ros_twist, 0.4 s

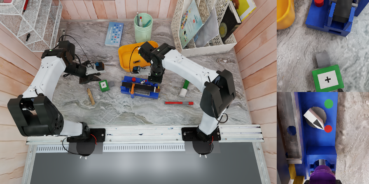R 283 -62 88, 1 1 -100, 98 -19 1, 27. L 280 226 127, 4 -57 -82, -100 -7 0, 27. Camera -18 20 808, 30 1 -95, -1 -100 -1

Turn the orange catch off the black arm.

right_twist: {linear: {x: -0.001, y: -0.001, z: 0.000}, angular: {x: 0.00, y: 0.00, z: 0.00}}
right_gripper: {position: 0.017}
left_twist: {linear: {x: 0.000, y: 0.000, z: 0.000}, angular: {x: 0.00, y: 0.00, z: 0.00}}
left_gripper: {position: 0.027}
